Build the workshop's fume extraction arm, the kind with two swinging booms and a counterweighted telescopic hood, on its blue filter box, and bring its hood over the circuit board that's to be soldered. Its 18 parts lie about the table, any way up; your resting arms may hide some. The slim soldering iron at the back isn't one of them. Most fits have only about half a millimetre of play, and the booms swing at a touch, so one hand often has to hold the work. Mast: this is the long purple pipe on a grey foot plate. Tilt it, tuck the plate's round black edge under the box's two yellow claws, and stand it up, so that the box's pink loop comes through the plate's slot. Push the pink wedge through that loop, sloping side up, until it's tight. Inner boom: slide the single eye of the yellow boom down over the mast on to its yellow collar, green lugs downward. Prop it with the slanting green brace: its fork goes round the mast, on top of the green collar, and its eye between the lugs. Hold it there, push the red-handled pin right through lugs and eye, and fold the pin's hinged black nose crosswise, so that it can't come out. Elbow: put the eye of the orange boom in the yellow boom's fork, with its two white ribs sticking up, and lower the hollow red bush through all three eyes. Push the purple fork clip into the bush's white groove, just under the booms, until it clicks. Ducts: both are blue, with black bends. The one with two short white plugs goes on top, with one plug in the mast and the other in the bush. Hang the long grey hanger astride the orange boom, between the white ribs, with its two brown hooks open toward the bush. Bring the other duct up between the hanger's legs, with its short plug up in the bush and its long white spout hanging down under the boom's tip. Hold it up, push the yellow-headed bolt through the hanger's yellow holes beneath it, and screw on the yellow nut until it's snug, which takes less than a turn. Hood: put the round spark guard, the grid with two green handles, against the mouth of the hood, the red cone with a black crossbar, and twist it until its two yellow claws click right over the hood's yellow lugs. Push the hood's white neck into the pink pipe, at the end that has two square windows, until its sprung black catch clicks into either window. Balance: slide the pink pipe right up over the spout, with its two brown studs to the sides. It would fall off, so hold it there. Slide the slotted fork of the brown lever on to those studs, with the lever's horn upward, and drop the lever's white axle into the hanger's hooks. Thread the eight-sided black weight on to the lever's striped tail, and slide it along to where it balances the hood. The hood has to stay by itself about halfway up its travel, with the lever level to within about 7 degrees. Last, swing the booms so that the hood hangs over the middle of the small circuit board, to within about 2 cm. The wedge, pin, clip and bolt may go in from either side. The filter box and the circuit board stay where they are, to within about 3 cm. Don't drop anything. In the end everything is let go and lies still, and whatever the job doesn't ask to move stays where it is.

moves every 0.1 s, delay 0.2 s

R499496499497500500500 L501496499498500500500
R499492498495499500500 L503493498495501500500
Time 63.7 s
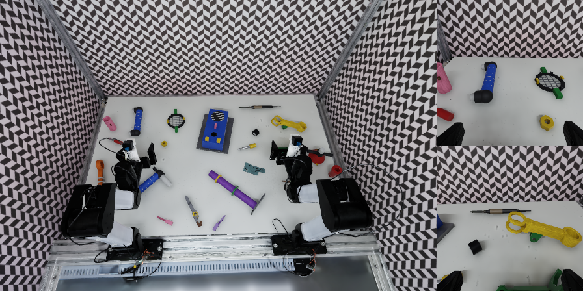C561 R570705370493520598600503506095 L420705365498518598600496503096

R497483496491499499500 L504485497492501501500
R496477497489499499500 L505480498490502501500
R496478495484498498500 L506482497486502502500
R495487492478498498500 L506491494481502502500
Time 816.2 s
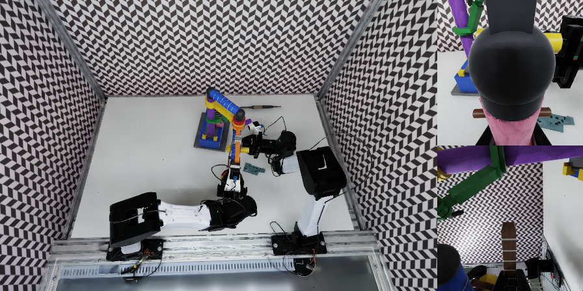C561 R515690357400496509495599490009 L514695332511523597599500489033

R499496494
R499496494
R500496494
R500496494
R499495495
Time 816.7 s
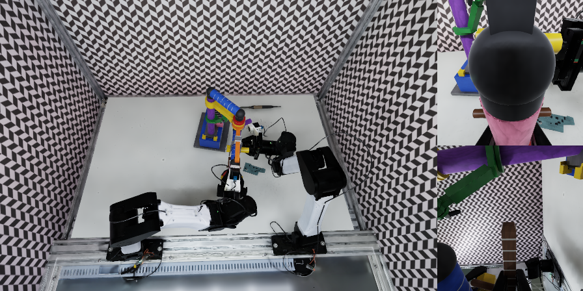C561 R516690357401496509495599489009 L514695332511523597599499489033

R499495495
R499497496
R499500497
R499501498
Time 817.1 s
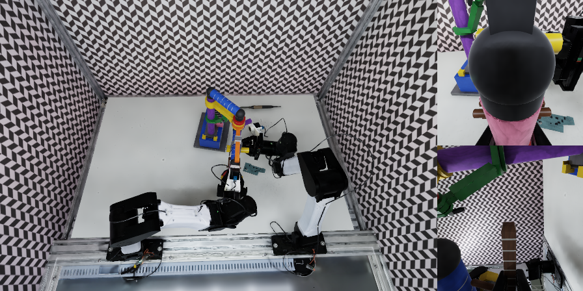C561 R516689356401496510495599490009 L515695332511523597599499489033

R499501498
R499501498
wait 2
R499501497
R499501496498500500492
R499500495
R499500494
R498500493
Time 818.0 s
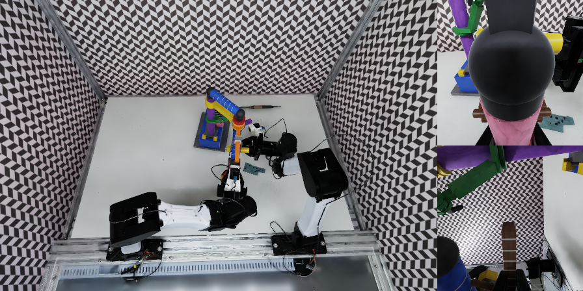C561 R516689356401496510495599489009 L515695332511522597599500489033

R498500492498499499492
R497500492
R497500492
R497501493499497500492
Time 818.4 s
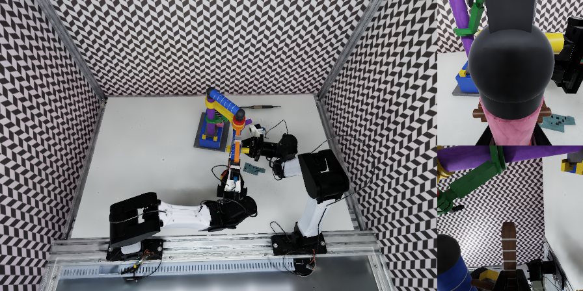C561 R516689355401496513494599489009 L514695332511522597599500489033

R497500493499496500492
R496500493499496500492
R496500493499496500492
R497500493499496500492
R497500493499496500492
R497500493499497500492
R497500493499497500492
R497500494499497500492
R497500494499497500492
R497500494499496500492
R498500496500497499492
R500500499500498498492
R501500501500499497492
R501500503500499497492
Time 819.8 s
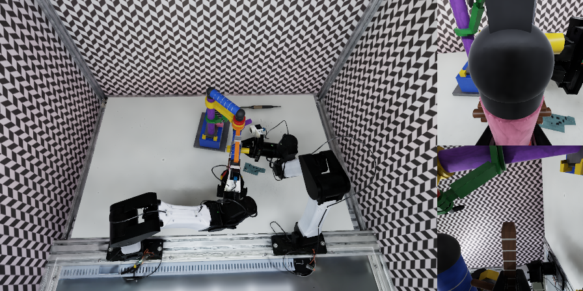C561 R516689355401496513495599488009 L514695332510522597599501489033

R501499503501499497492
R501499503
R501499502500500498492
R501499502
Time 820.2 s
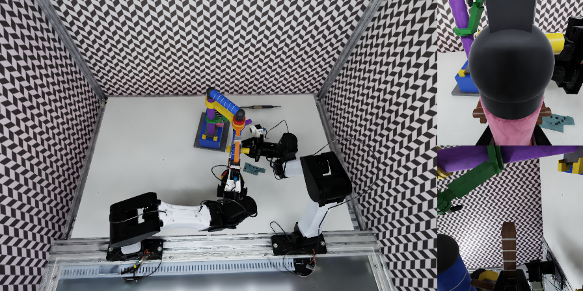C561 R516689355401498513496599488009 L515695332511522597599500489033

R501499501
R500499500500500499492
R502499504 L498500499
R502499504502503501492 L498500498
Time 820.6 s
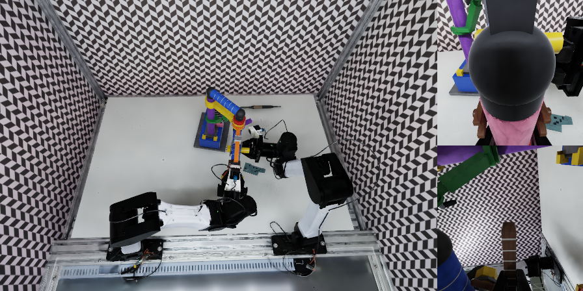C561 R516690353400499510498599486009 L515695332512523597599499488033

R502499503502503501492 L498501498
R502499502502503501492 L498501498
R502499502501503500492 L498501498
R502500501501503500492 L498501499
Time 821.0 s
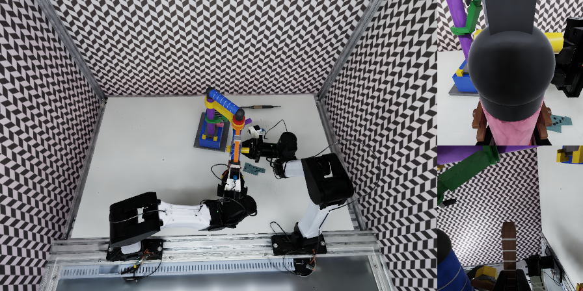C561 R516689353400500509498599486009 L515695332512523597599498488033

R501500500501503500492 L498501499
R501500499501503500492 L498501499
R501499500501503500492 L498501500
R501499501501503500492
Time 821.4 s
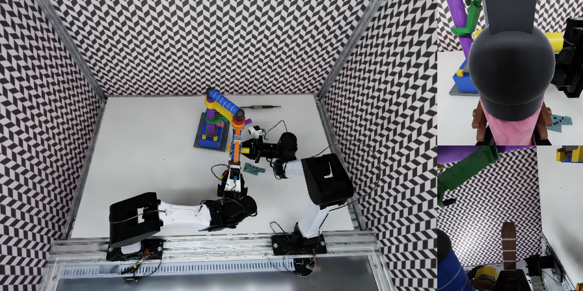C561 R516689353400500510498599486009 L515695332512523597599499488033

R501499501
hold
R502500501
R502499501
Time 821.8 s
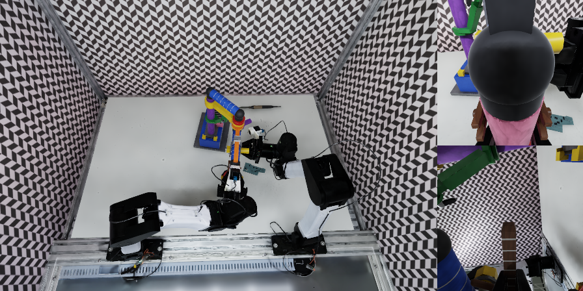C561 R516689352401500510498599485009 L515695332511522597599499489033

hold
hold
hold
hold
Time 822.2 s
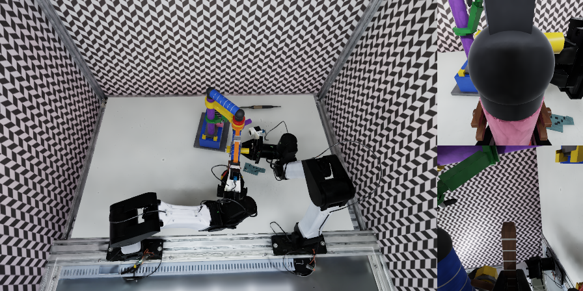C561 R516689352401500512498599486009 L515695332511522597599499489033

R501501501499500500492
R500502501498500500492
R500503501496500500492
R500504500495500500492
R500506500493500499492
R500507500492499499492
R500508500491499500492
R500508501491499500492
R500509501490499500492
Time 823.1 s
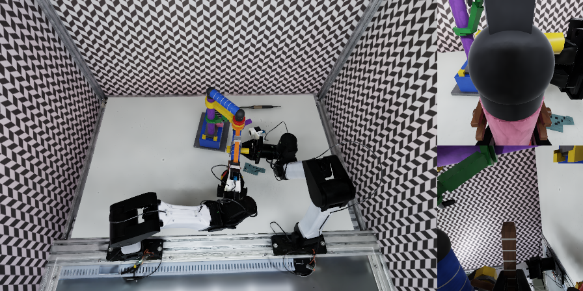C561 R516690352401500512498599484009 L515695332511522597599499489033

R500510501488499501492
R500510501488499501492
R500510501489499501492
R500509501490499500492
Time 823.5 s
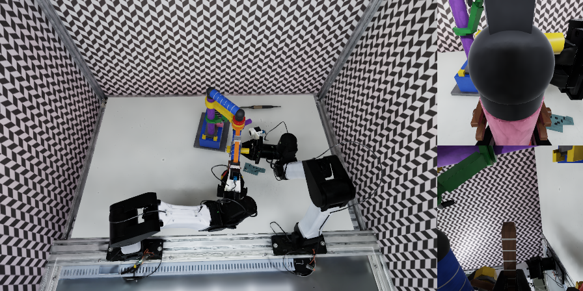C561 R516690352401500512498599484009 L515695332511522597599499489033

R500509501491499500492
R500508501492499500492
R500507501493500500492
R501505501495500500492
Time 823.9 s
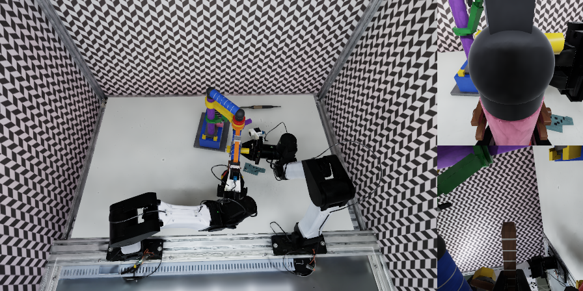C561 R516691352401501512498598479009 L515695332511522597599499489033

R501504501496500500492
R501504501496500500492
R500504501496500500492
R501503501497500500492
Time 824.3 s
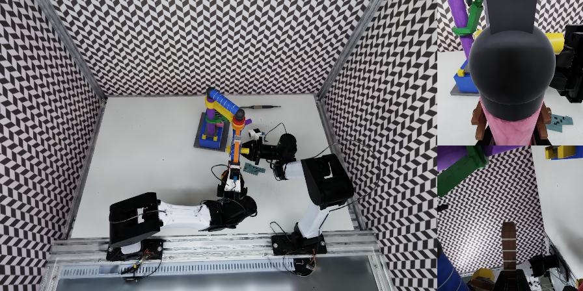C561 R516691352401501511498597477009 L515695332511522597599499488033

R501503501497500500492
R501503501497500500492
R501503501497500500492
R501503500
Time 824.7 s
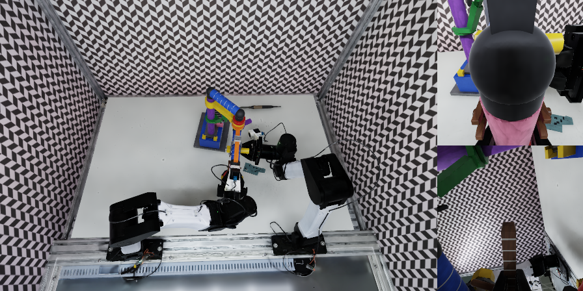C561 R516691352401501511498597477009 L515695332511523597599499488033

R501503500
R501503500
R501503500
R501503500
R500503500
R500503500498501499514
R500502500498501499510
R500501500500501499507
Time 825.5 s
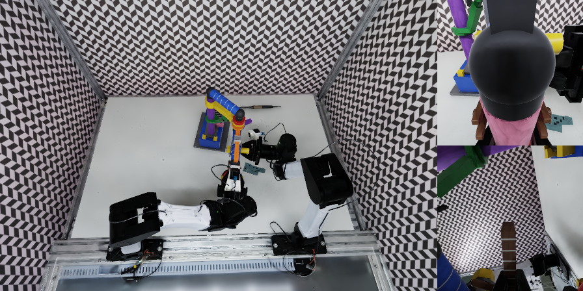C561 R516691352401501511498597475010 L515695332512523597599499488033

R500498501506501499500
R500498501507501499500
R500498501507501499500
R500498501506501500500
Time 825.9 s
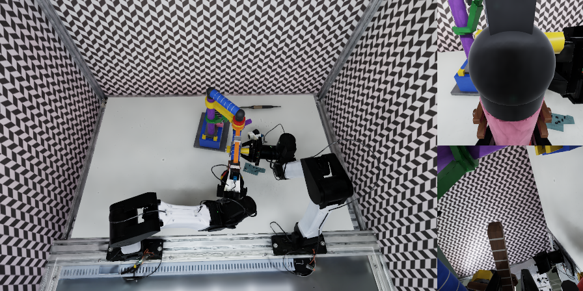C561 R516693352401502510498595468019 L514696332511523597599500488033

R500498501505501500500
R500498501504501500500
R500498501504501500500
R500498501
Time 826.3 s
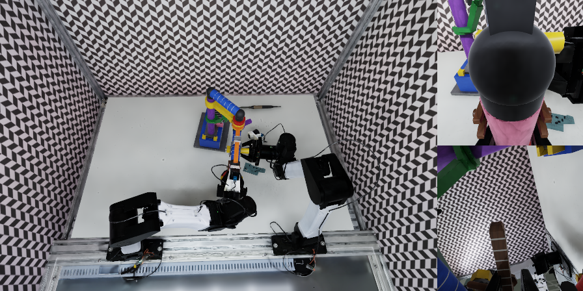C561 R516693352401502510499596471019 L514696332511523597599500488033

R500498501
R500498501
hold
R500498501
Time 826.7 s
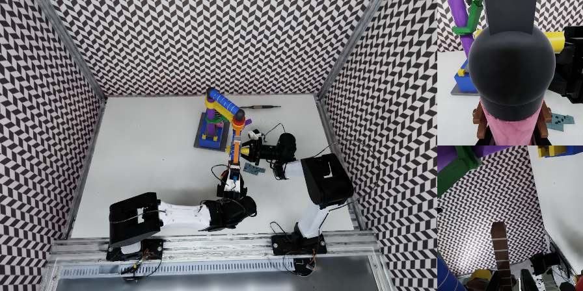C561 R516693352401502510499596473019 L514696332511523597599500488033

hold
hold
hold
hold
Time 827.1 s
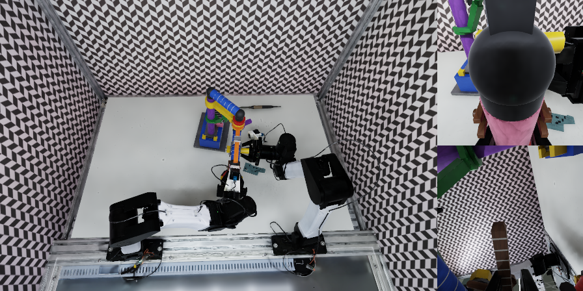C561 R516693352401502511499596473019 L514696332511523597599500489033

R507497501
R514495501
R521496501500501499500
R525497500
R521499503499502497500
R514498506500501497500 L502499499
R509498509501502495500 L502499499
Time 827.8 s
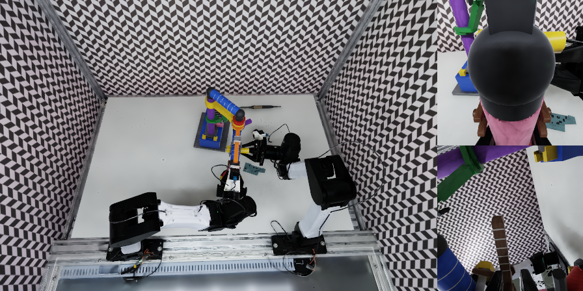C561 R520693353401502512499596472019 L514696332511523597599500489033

R509498513502502493500 L502499499
R511498517502504491525 L502499499
R512499518501505489525
R515504519499507485513
